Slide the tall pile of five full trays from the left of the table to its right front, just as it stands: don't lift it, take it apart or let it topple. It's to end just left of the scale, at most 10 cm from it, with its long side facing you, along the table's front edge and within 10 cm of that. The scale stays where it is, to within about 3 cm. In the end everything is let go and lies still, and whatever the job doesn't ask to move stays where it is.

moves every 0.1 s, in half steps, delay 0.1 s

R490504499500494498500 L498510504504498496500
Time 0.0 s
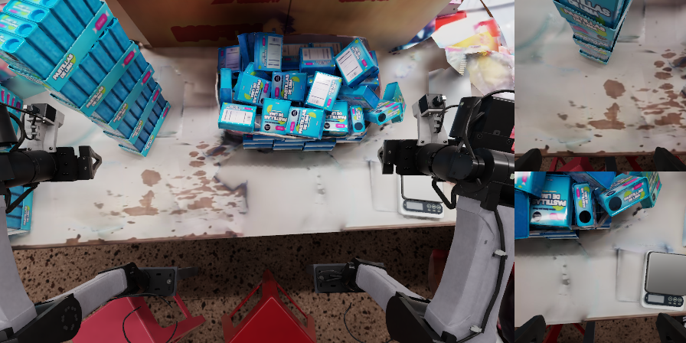C572 R579635306502587549600498500092 L399639302497590543600501504092

R480508500498490496500 L495520508509496493500
R458516501497480492500 L490540519519496487500
R444520502497470488500 L488542527531494482500
R438524501499466486500 L489544541544496481500
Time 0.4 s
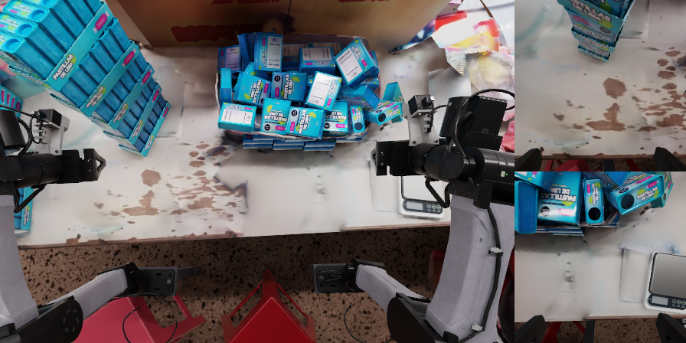C572 R574637306499589546600498507092 L397646302500591542600497507092

R440522499501466482500 L490542555554498482500
R452512498505470484500 L491528560551500486500
R452510500507470483500 L489524565555504488500
R452512500509470483500 L486522571559506490500
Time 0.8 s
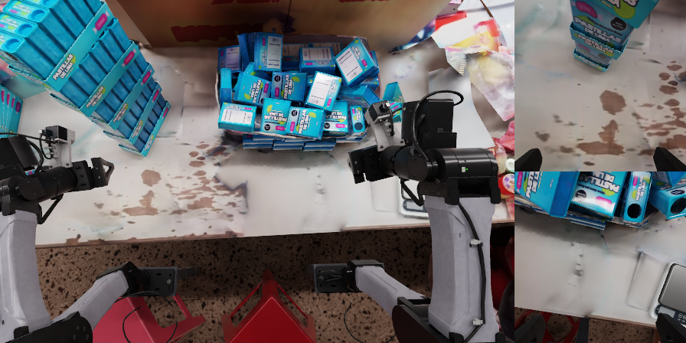C572 R563642306495591542596493526092 L395660305505584554599487510092

R452512500507472485500 L489520563555508492500
R448514502509470485500 L489520563556510496500
R446514504509470483500 L487516567562512501500
R448516504509472485500 L487512559558512502500
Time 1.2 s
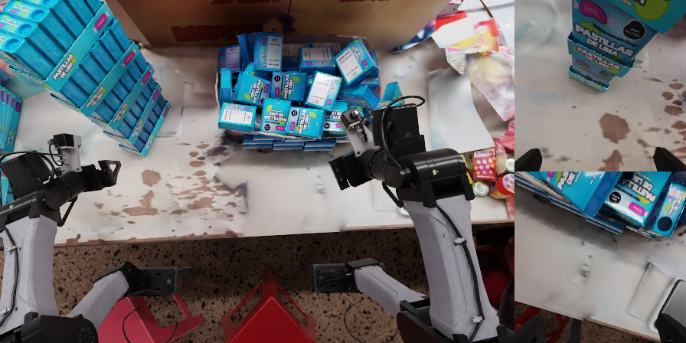C572 R552647305493591541589487544092 L393674311511571569598480505092

R443518506511470485500 L486512557560512507500
R439522507511470485500 L485512561562514509500
R441522508511472485500 L486518555554514508500
R437522509513472485500 L484522551553514512500
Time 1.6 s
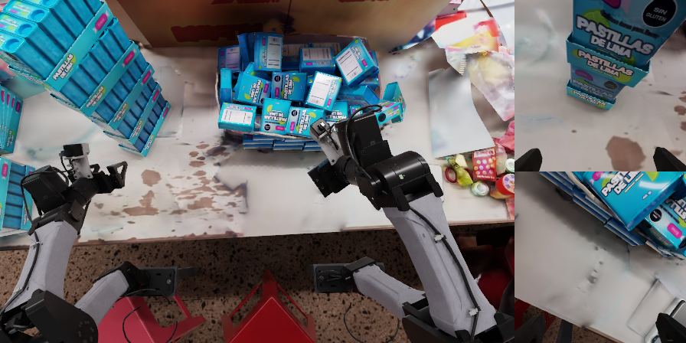C572 R542651304491590542580481557092 L392684315513559580598480499092

R435526513513474485500 L482514553557514516500
R431532513511474485500 L484518547557514518500
R427534514513476487500 L490510549553516520500
R425534514515478487500 L496494554552516522500
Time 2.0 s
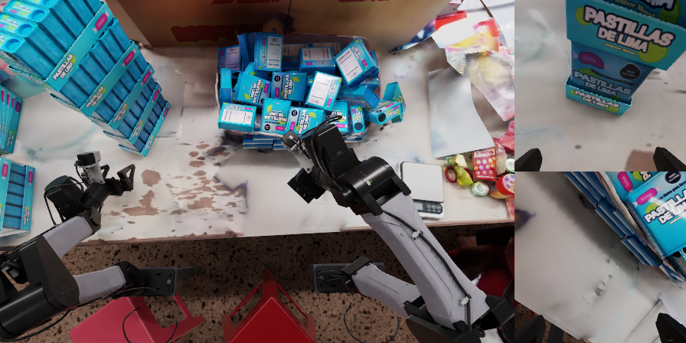C572 R531655304490590543568475569092 L390698319515548586598482493092

R425530514517480489500 L500482556552516522500
R423530514519482491500 L508474551543516519500
R423530516519484493500 L515468545535516515500
R425530514521486494500 L519458546529518512500
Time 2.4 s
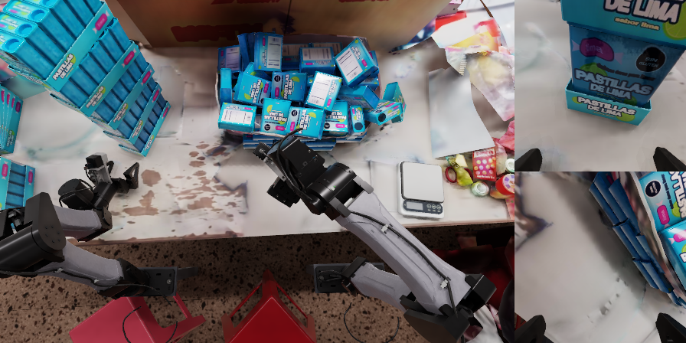C572 R518661303487588546557468576092 L389705325516537592599489487092

R449518516516494495500 L515462539523514510500
R457514515516496497500 L510470527517510507500
R461510515516500499500 L509478515514508505500
R459514513514498499500 L507482513510508503500
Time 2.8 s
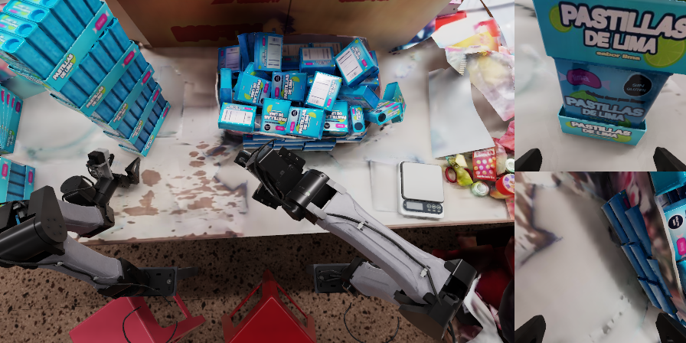C572 R509664304486585550551463578092 L390702328519531593598494482092

R463518509512500499500 L507484511508508503500
R473516510510502501500 L507484511508506503500
R477512510510504501500 L507486511508506503500
R479508510508504501500 L506492506506504502500
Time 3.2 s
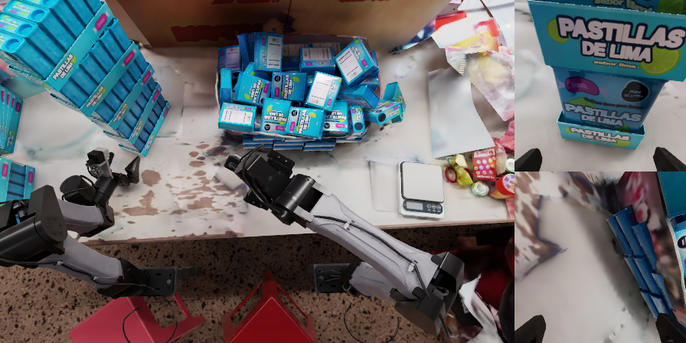C572 R503667304484583553548460578092 L390701329520528594598495481092

R479510508508504501500 L504496504
R481510507508504501500
R481508507508504501500
R483508507508504501500
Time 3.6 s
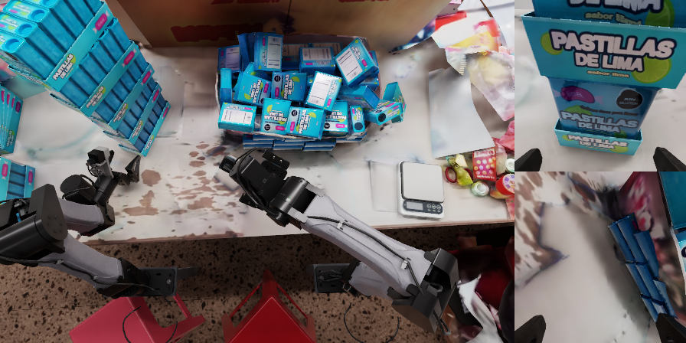C572 R500668304483582555547458578092 L391700330521527594598496479092

R489508507506506500500
R495506508504506500500
R498506506504506498500
R500506506504506498500
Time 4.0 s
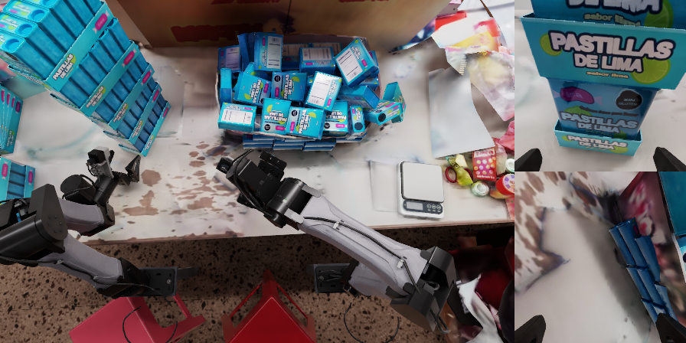C572 R499668304482581555548458577092 L391700330521526594598496479092

R500506506504506498500
R500504506504504498500
R500504504
R500504502
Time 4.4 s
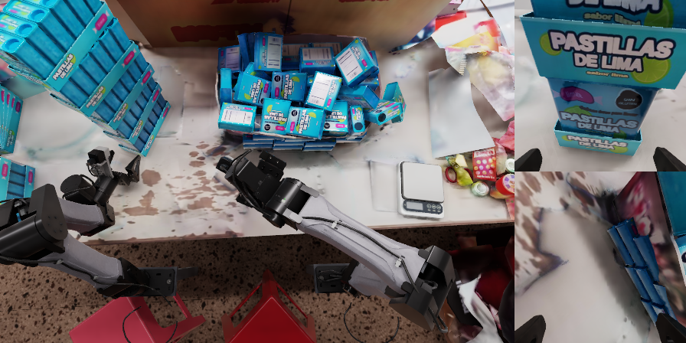C572 R498668305483581556548457576092 L391700330521527594598496479092

hold
hold
hold
hold
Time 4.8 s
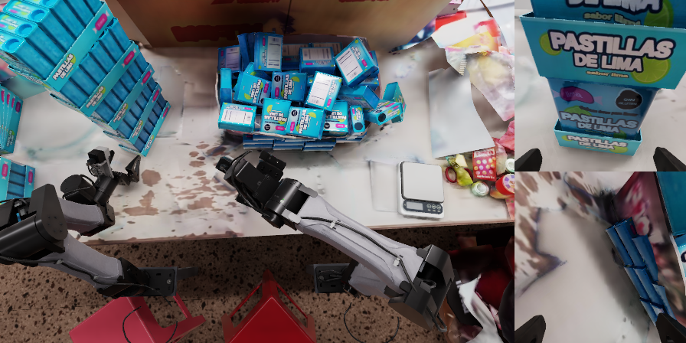C572 R498669305484580557549456575092 L391700330521527594598496479092

L501498508500502500500
L505496516502504500500
L506494527504506502500
L508496529504506502500
L506498523
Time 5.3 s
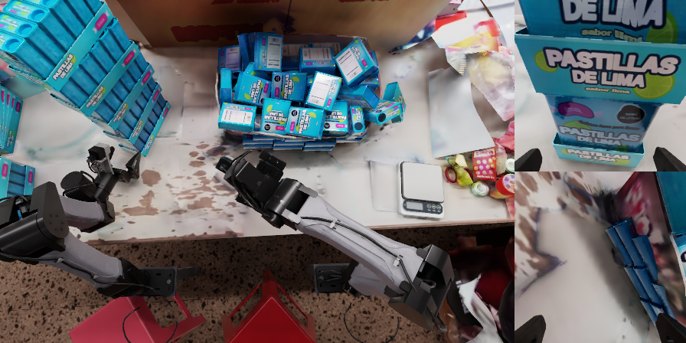C572 R498669305484580557549456575092 L392699333523525594597498477092

L507500519502504500500
L505502516
L505502518500504500500
L505500516
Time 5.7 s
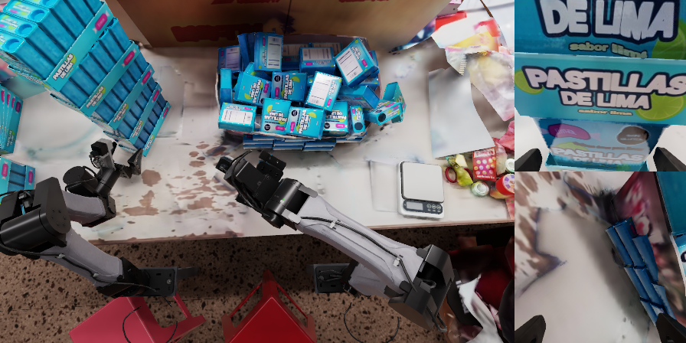C572 R498669305484580557549456575092 L393698337525524594597499474092

L503500516500502500500
L503506514500502500500
L501508512
L500508506
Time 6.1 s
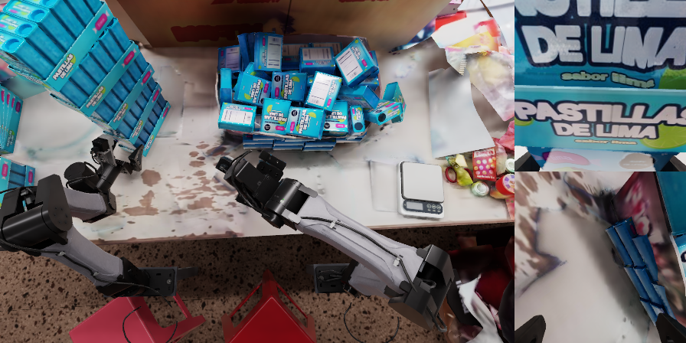C572 R498669305484580557549456575092 L393698340527522594596500473092

hold
hold
hold
L498502500498500500472
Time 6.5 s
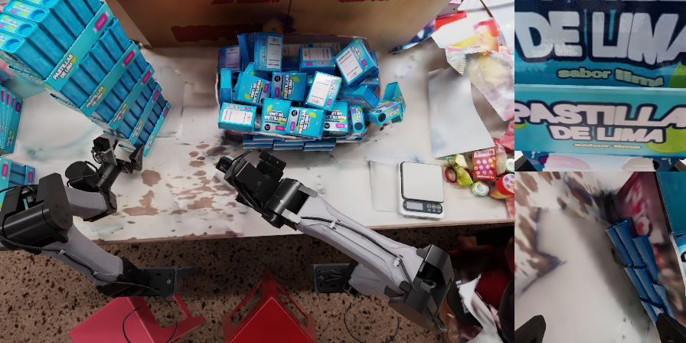C572 R498669305484580557549456575092 L393698340527522594596500472092

L498502500498500500472
L498502500498500500484
L498502500498500500484
L498502500498500500484
L500502496498496500490
L505502490498492500490
L507500487498490500490
L511500483498488500490
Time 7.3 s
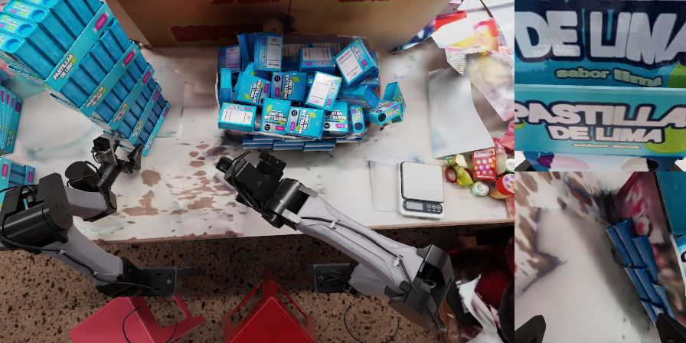C572 R498669305484580557549456575092 L394698340527522594596500472082

L514500477498484500490
L514500475498484500490
L514500473498484500490
L514500473498484500490
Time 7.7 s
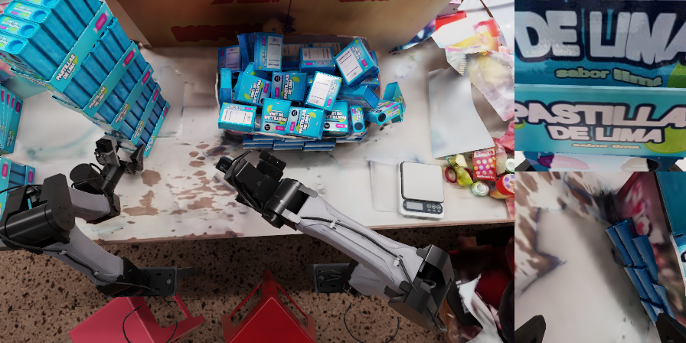C572 R498669305484580557549456575092 L395698339521522595598500478082

L514500471498484500490
L514500469496484500490
L517500467496484500490
L517500465496484500490
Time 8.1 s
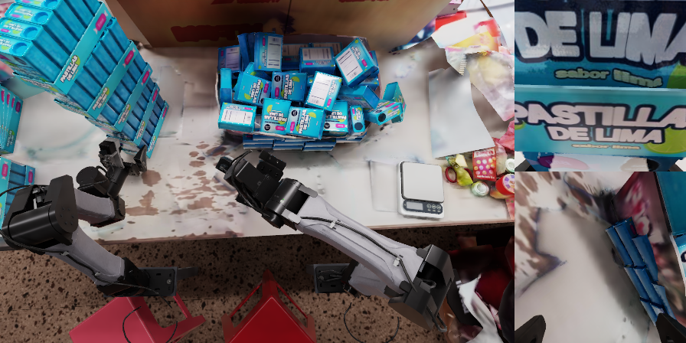C572 R498669305484580557549456575092 L397698337515523596599500485082

L515500465498482500490
L515500465498482500490
L515500465498484500490
L515498463498484500490
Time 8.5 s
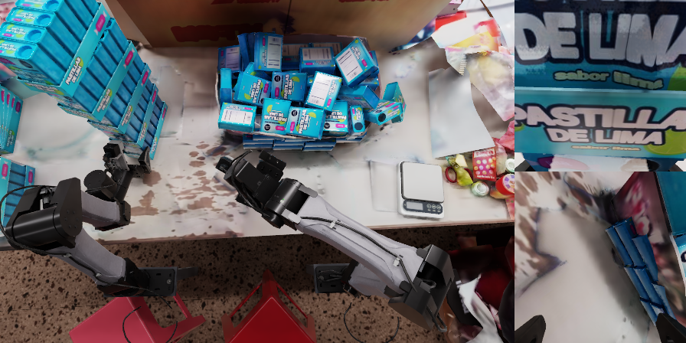C572 R498669305484580557549456575092 L399698336509523597600500491082

L515498463498484500490
L515498463498484498490
L515496465500484500490
L515496465500484500490
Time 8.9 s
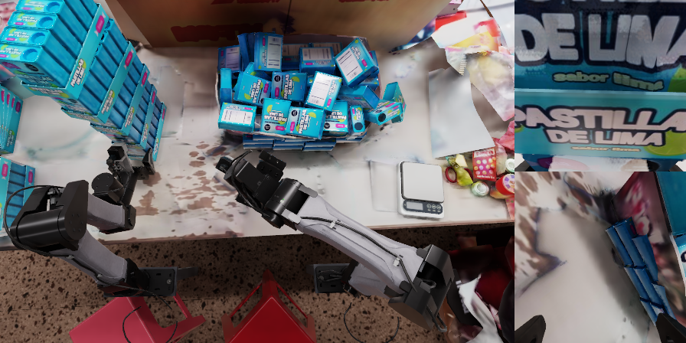C572 R498669305484580557549456575092 L401698334502524597600500498082

L515496465500482500490
L515496463500482500490
L515496463500484500490
L513496463500484498490
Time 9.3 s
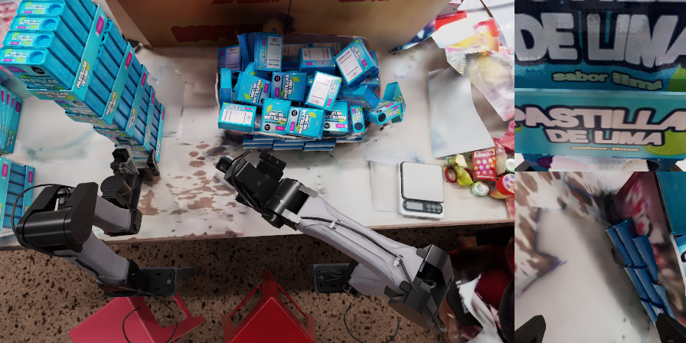C572 R498669305484580557549456575092 L404698332495524597600500505081

L513496463500484498490
L513496463500484500490
L513496461500484500490
L513496461500484500490
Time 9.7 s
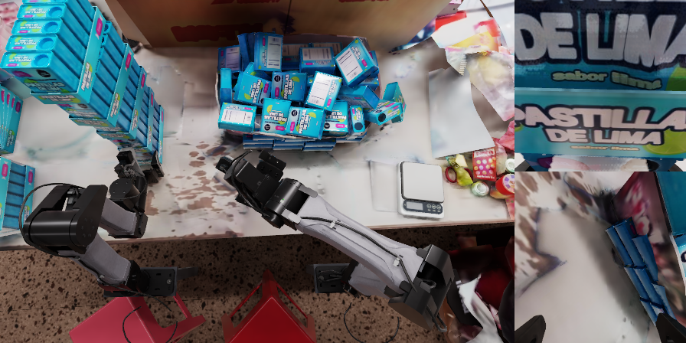C572 R498669305484580557549456575092 L407698330487523596599500513081

L513496461500484500490
L513496461500486500490
L513496463500486500490
L513496463500486500490
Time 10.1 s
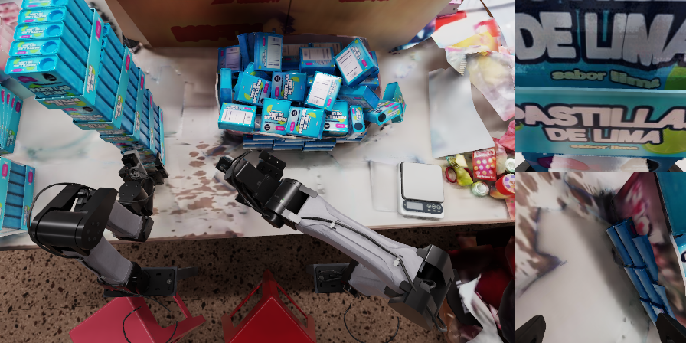C572 R498669305484580557549456575092 L409698328481523595598501519081

L515496463500486498490
L515496463498486500490
L513496463498488500490
L513498463498488500490
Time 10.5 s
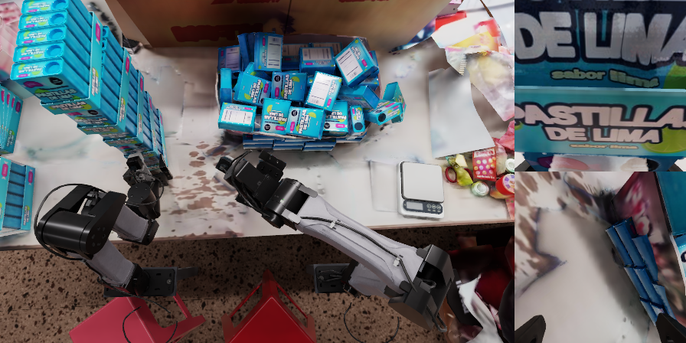C572 R498669305484580557549456575092 L412698325475523594597501526081

L513498463498488500490
L515498463498488500490
L515496465500488500490
L513496465500488500490
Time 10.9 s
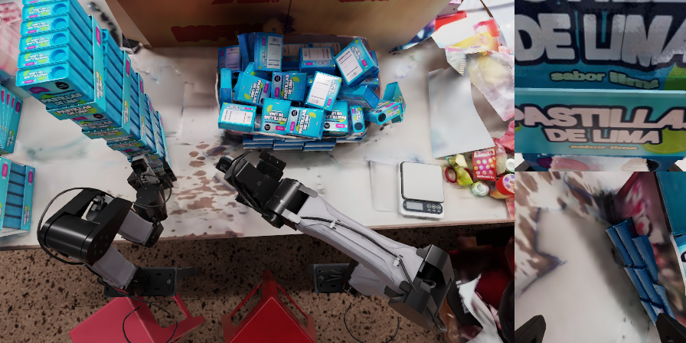C572 R498669305484580557549456575092 L414698323470524592595501531081

L513496467500488500490
L513496467500488500490
L510496469500488500490
L510496473500488500490
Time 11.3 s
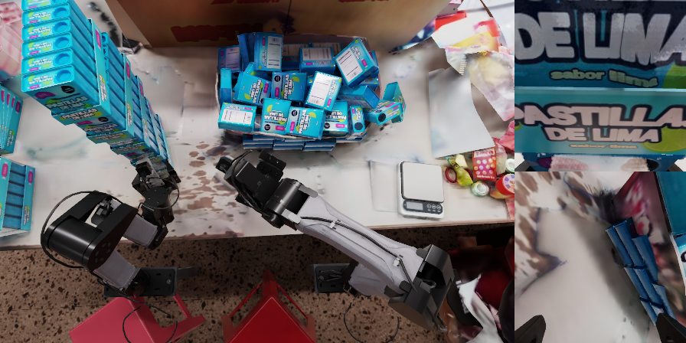C572 R498669305484580557549456575092 L417698321465523591593501536081

L500498480500494500490
L491500485
L485502489500502500490
L481502490500504500490
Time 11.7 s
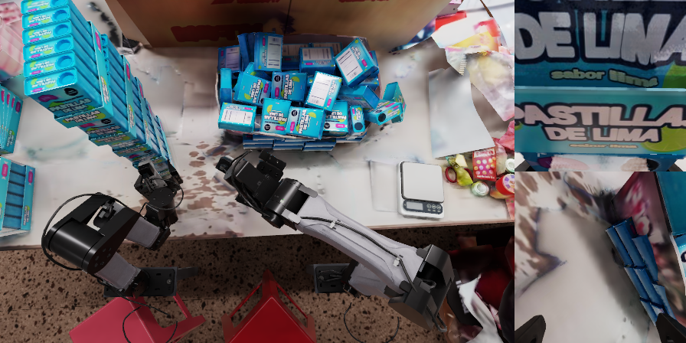C572 R498669305484580557549456575092 L418698320463523590592500538081

L485502491
L485502491
L487502491
L487502491
